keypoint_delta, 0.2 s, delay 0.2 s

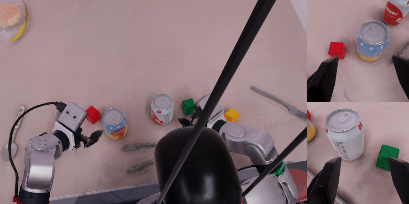R 99 823 425, -61 48 63, 75 7 66, 58. L -165 778 369, 44 61 66, 83 0 -56, 67. Camera 906, 0 87 49, 100 0 0

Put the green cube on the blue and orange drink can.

R502508504526502536535502508 L454471512494522470510524476
